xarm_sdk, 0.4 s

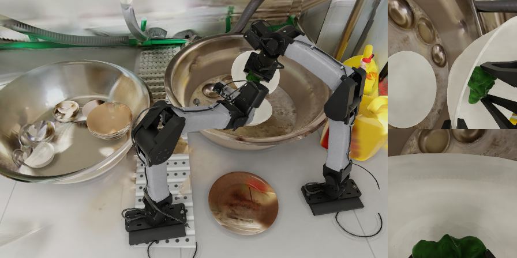R 386 -109 258, 48 0 -88, -48 -84 -26, 53. L 305 -51 245, 88 -32 -36, 20 -45 87, 7. Camera -436 254 944, 65 -11 -75, -16 -99 0
right.set_servo_cartesian([385.7, -108.6, 257.8, -163.7, -23.7, -36.6])
right.set_gripper_position(486)
left.set_servo_cartesian([305.2, -50.6, 244.6, 112.6, -19.2, 62.3])
left.set_gripper_position(65)

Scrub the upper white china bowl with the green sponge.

right.set_servo_cartesian([360.2, -116.9, 327.6, -154.9, -23.8, -38.3])
right.set_gripper_position(459)
left.set_servo_cartesian([297.2, -26.0, 240.9, 111.6, -17.6, 61.4])
left.set_gripper_position(0)
